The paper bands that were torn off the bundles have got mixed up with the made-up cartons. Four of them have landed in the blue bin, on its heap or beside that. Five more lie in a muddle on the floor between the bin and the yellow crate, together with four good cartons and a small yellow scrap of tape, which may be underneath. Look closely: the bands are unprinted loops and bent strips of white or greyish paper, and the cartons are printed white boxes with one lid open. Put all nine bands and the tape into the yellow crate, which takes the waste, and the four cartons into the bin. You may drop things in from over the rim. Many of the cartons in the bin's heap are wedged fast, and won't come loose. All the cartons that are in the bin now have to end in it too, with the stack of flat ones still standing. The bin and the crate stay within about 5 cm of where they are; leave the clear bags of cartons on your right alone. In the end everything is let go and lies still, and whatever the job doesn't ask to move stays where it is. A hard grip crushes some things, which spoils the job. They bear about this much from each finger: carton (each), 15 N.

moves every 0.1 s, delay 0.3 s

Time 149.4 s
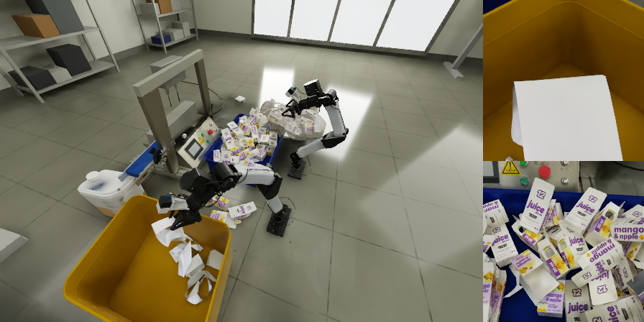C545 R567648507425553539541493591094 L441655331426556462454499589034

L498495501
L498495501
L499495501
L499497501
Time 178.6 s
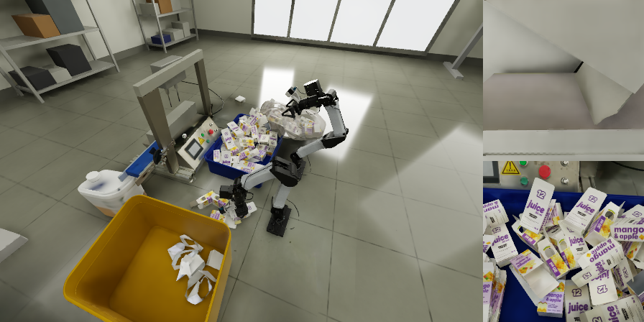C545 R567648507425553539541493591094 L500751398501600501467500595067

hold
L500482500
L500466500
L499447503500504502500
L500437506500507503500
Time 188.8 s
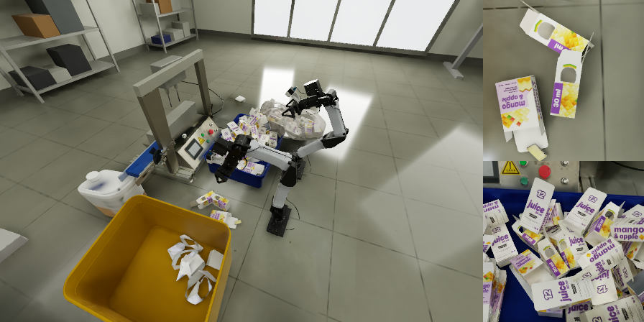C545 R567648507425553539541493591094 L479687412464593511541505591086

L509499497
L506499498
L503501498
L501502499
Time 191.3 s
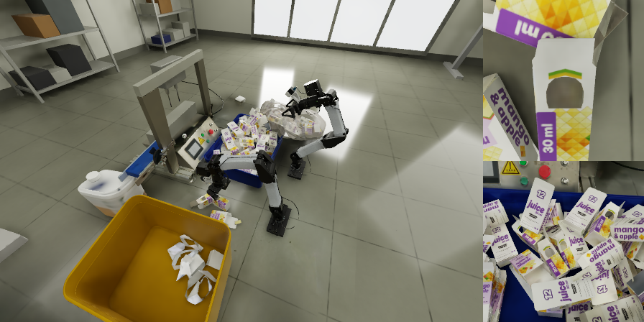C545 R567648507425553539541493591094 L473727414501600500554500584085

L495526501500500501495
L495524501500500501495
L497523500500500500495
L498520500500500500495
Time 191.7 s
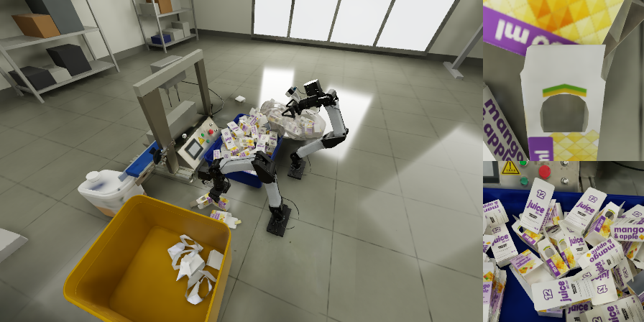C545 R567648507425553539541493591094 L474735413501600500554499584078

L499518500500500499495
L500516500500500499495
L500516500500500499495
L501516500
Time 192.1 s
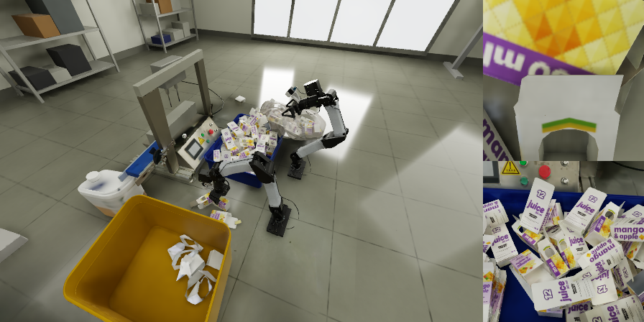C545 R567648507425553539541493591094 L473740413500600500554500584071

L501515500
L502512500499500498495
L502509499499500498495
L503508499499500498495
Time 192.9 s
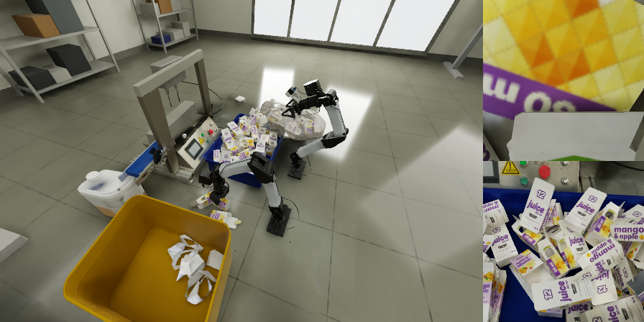C545 R567648507425553539541493591094 L472744414499600501554500584058

L501501500500500500495
L500500500500500500495
L500500500500500500495
L500500500500500500495
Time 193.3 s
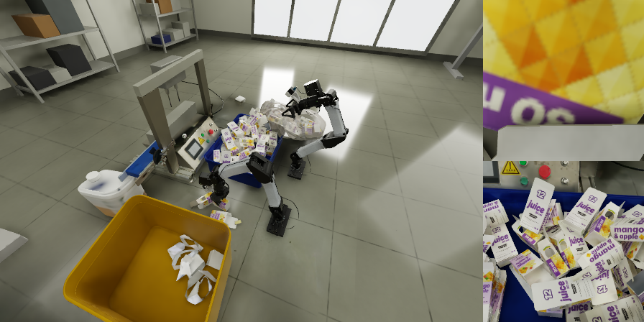C545 R567648507425553539541493591094 L473746413501600500554500584051

L500500500500500500495
L500500500500500500495
hold
hold
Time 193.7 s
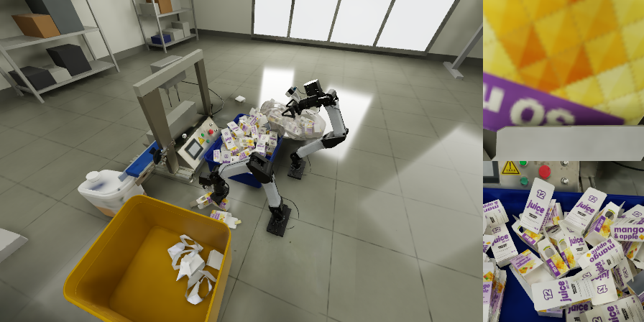C545 R567648507425553539541493591094 L473746413501600500554500584044

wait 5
L508495495500499500500
L516490490
L519472489500498500500
L518454489
L511436498501498503500
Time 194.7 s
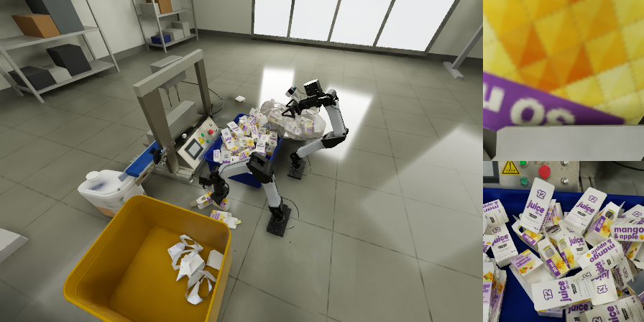C545 R567648507425553539541493591094 L473746413500600500554500584043

L507425504501498506500
L510422511503498509500
L516424515503497510500
L520427519505496510500
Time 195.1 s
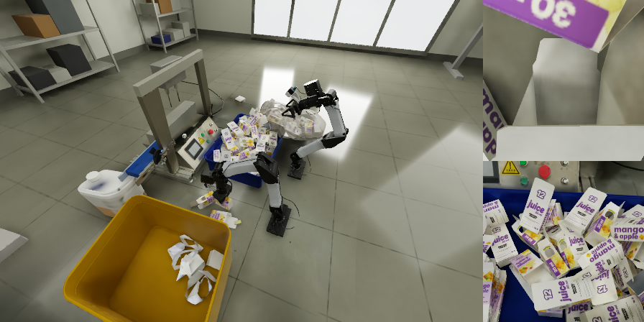C545 R567648507425553539541493591094 L477735411500600500552500585043

L519427521506495512500
L518428520507494512500
L518428521509494513500
L518428520510494513500
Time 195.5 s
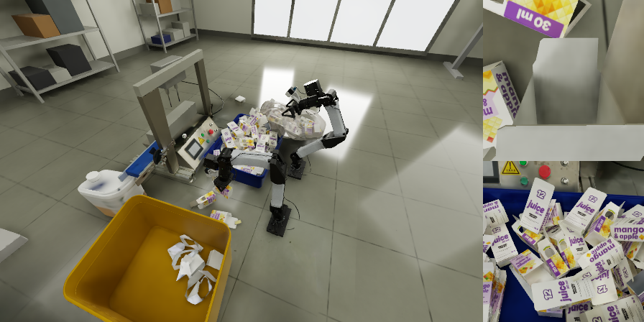C545 R567648507425553539541493591094 L478713416487599505552503585043

L518428520511494513500
L515449513508495508500
L512471505505495504500
L510489499502496500500
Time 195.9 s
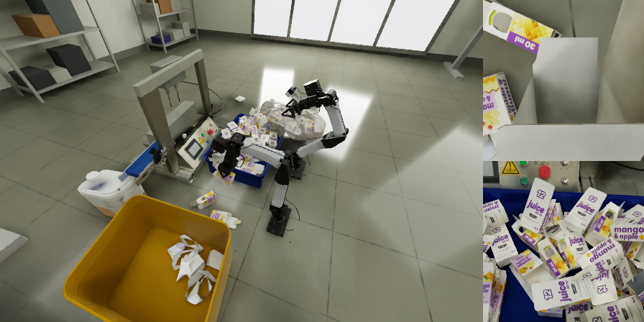C545 R567648507425553539541493591094 L482692423474596512550502587043

L507493498502497500500
L504492500502498502500
L503492500502498502500
L502492500502499503500
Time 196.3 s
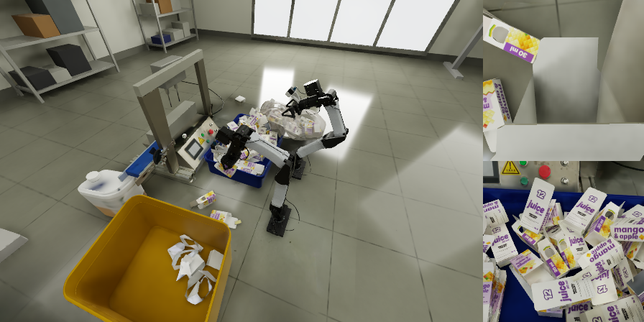C545 R567648507425553539541493591094 L485683426470594516548500588043

L502492500502499503500
L501492500502500503500
L500495501
L498498501
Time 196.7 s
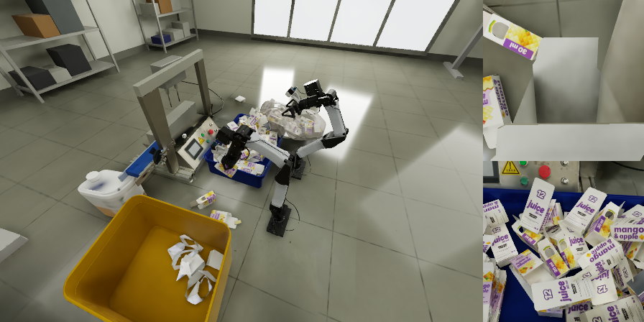C545 R567648507425553539541493591094 L485683426470594516546500589043

L498501501
L498501501
L498501501
L498501501
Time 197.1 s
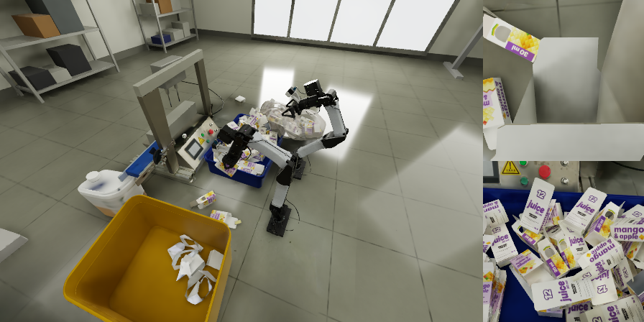C545 R567648507425553539541493591094 L486681425468593517546500589043

L498501501
L498501501
L499501501
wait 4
L499502503
L495504512501498498500
L490507525503496496500
L485511541505493495500
L484514555506490494500
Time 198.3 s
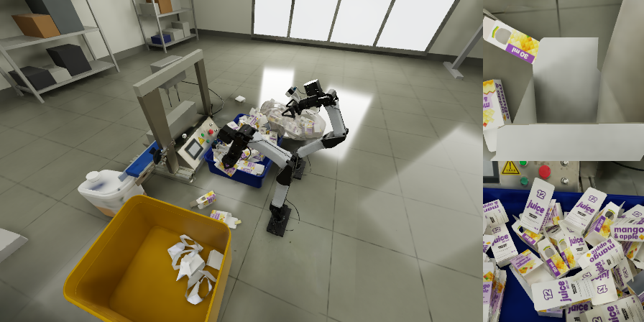C545 R567648507425553539541493591094 L485681426468593517546499589043

L486518567508487493500
L489522576508485492500
L494528582508482490500
L502533586508481489500
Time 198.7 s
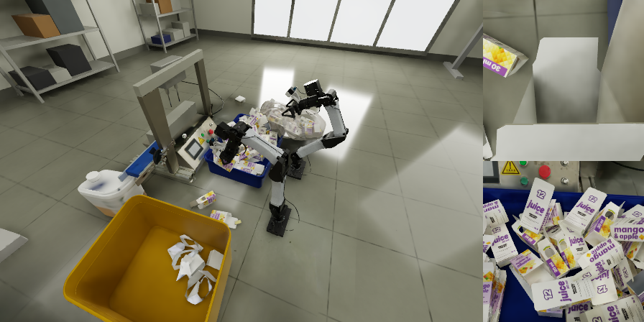C545 R567648507425553539541493591094 L482685440473594519544494590043

L511537586507480489500
L519540583507480489500
L525540576506480490500
L527538567505481490500
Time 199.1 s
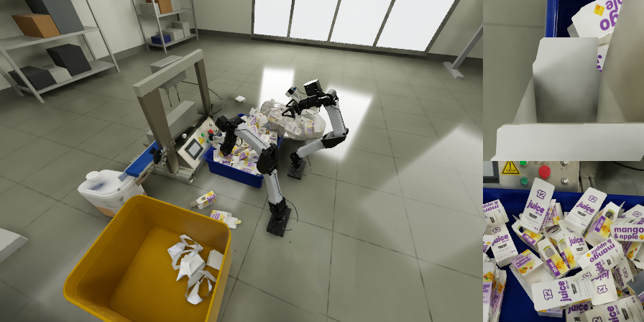C545 R567648507425553539541493591094 L482695468480595523533485593043

L525534555503483492500
L521527542502485493500
L514519525501488495500
L506510510500491497500
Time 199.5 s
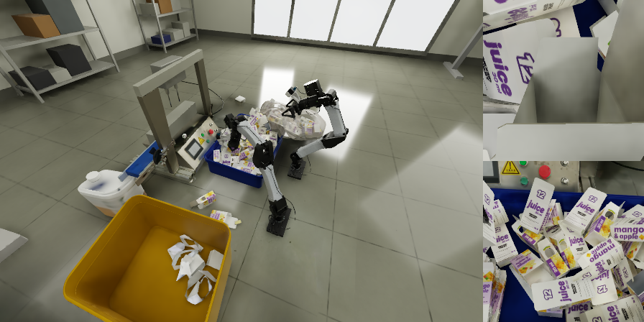C545 R567648507425553539541493591094 L492708494486596525519478596043

L499505501500493498500
L497503498499495499500
L497503498499497499500
L498504498
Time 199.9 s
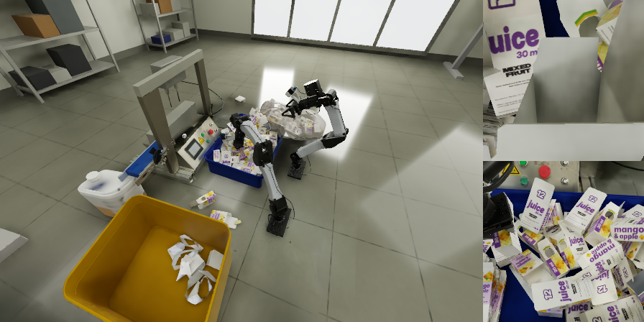C545 R567648507425553539541493591094 L498714503489596525510476596043

L498504497
L498505497
L498505497
L499504497
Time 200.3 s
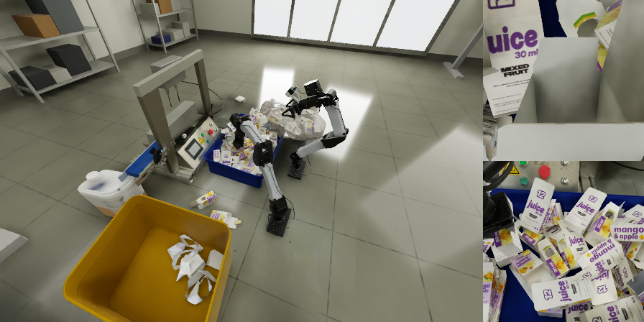C545 R567648507425553539541493591094 L498713503488596526508475596043

L500502498
L501500498
hold
hold
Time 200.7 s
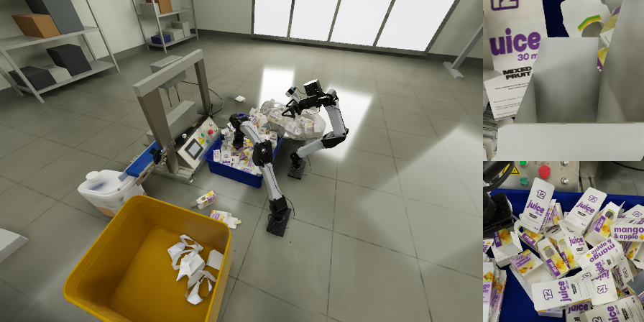C545 R567648507425553539541493591094 L498714503489596525507475597043

hold
hold
hold
L500500500500500500520
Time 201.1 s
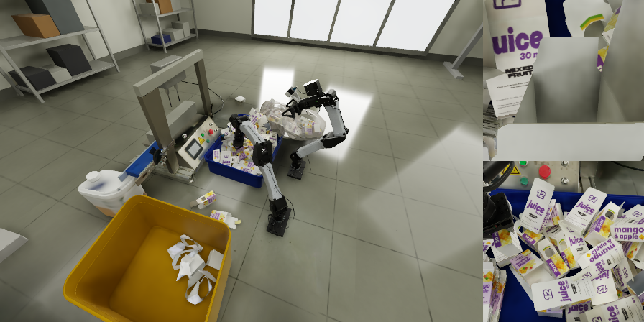C545 R567648507425553539541493591094 L498714503489596525507476597043

L500500500500500500520
L500500500500500500512
hold
hold
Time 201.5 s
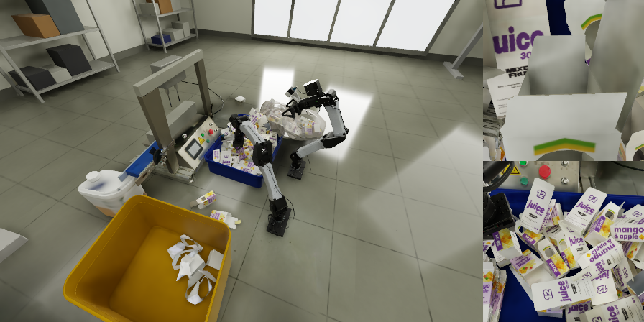C545 R567648507425553539541493591094 L498714503489596525507476597056

hold
hold
hold
hold
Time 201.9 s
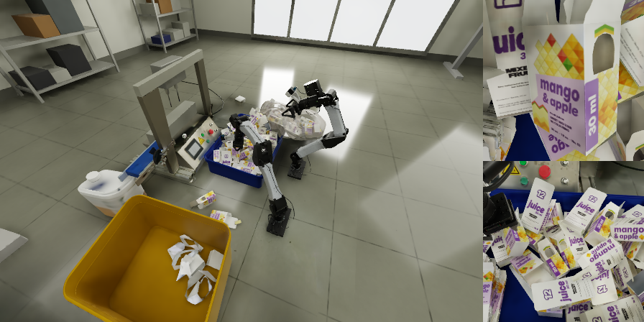C545 R567648507425553539541493591094 L498714503489596525507476597062

hold
L494498495500499501500
L481491481500496501500
L462481459500492502500
L444468431500487503500
L437453407501484505500
L441441389502482507500
L453440380501482507500
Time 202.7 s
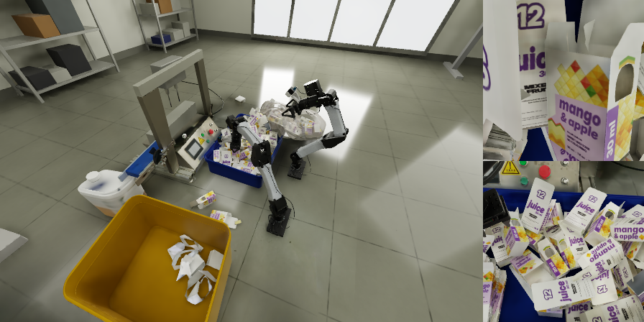C545 R567648507425553539541493591094 L490715497488597522500477597062

L469446376499483507500
L485456380498484505500
L499466390497486504500
L509472408497489503500
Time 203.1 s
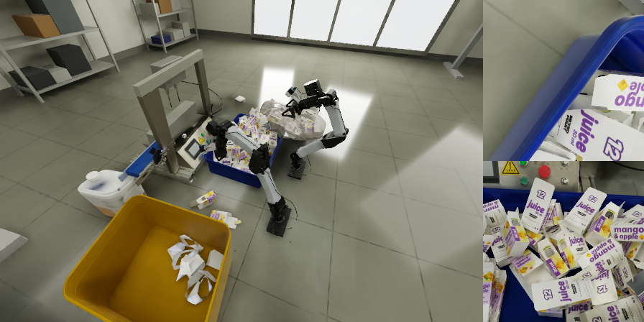C545 R567648507425553539541493591094 L467699461477595520475475594062

L514478431497493503500
L514485457497497502500
L511492480
L508496493499503501500
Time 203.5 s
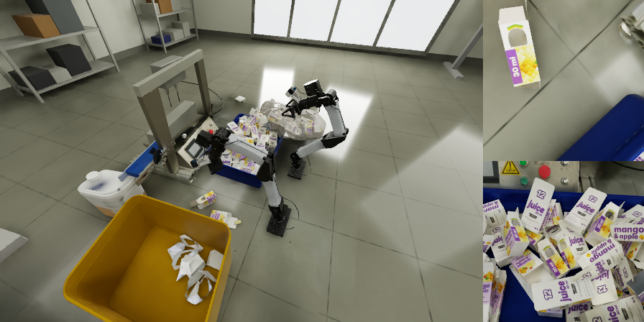C545 R567648507425553539541493591094 L462688425470595512456475586062

L506497498499503501500
L506496500499503501500
L505494500500503502500
L505494500500502502500
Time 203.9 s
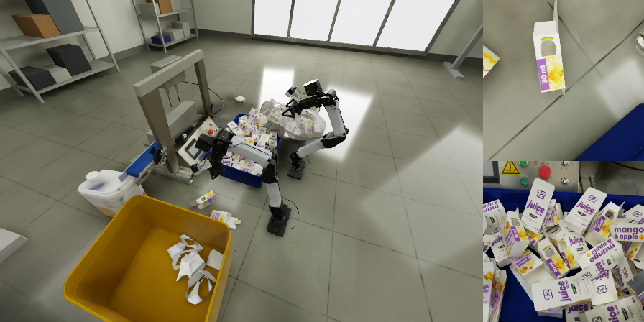C545 R567648507425553539541493591094 L463686417470595510454476585062

L504494500500502502500
L503495500
L501498501
L500501501
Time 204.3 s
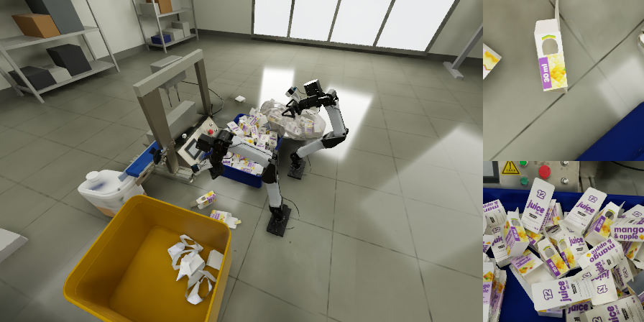C545 R567648507425553539541493591094 L464686417470595510455477586062

L500502501
L500502500
hold
hold
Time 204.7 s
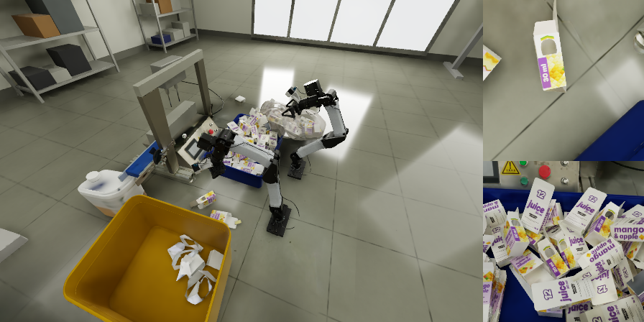C545 R567648507425553539541493591094 L465685417468594510456476586062

hold
L494508501500499498500
L483531504499497493500
L469562506497495485500
L459596508496492477500
L460614507495490474500
